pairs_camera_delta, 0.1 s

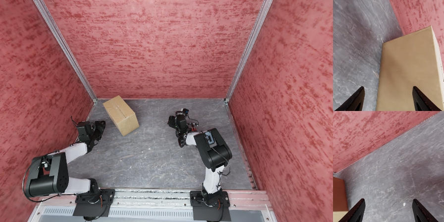R 55 56 973, -22 -38 90, 84 38 37, 68. L -428 103 934, -1 -32 95, 44 -85 -29, 68. Camera 878, -3 -65 -76

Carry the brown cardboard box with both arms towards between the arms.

R: position x=-45 y=-12 z=+12 rotation rx=-3.0 ry=-9.3 rz=+2.2 grip=-5 | L: position x=-4 y=-12 z=+3 rotation rx=+4.3 ry=+1.8 rz=-5.7 grip=-5
